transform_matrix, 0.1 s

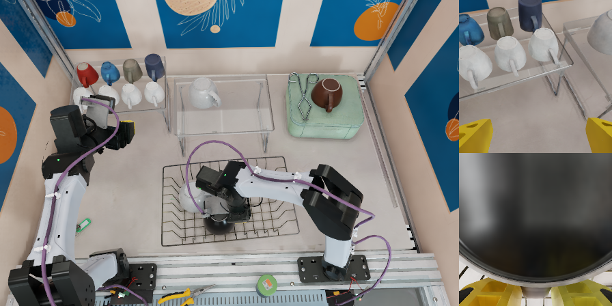R 164 -42 50, 1 -11 -99, 100 6 0, 19. L 362 291 261, 83 -23 -51, -27 -96 1, 70. Camera -144 2 964, 49 -2 -87, -4 -100 0
right matrix: -0.059 0.998 0.011 0.164 0.992 0.060 -0.113 -0.042 -0.114 0.004 -0.994 0.050; gripper: 0.019
left matrix: 0.490 -0.267 0.830 0.362 -0.129 -0.964 -0.234 0.291 0.862 0.008 -0.507 0.261; gripper: 0.070

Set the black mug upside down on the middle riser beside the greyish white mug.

right matrix: -0.047 0.999 0.014 0.161 0.993 0.048 -0.110 -0.049 -0.111 0.008 -0.994 0.094; gripper: 0.000
left matrix: 0.490 -0.266 0.830 0.362 -0.128 -0.964 -0.233 0.291 0.862 0.008 -0.506 0.261
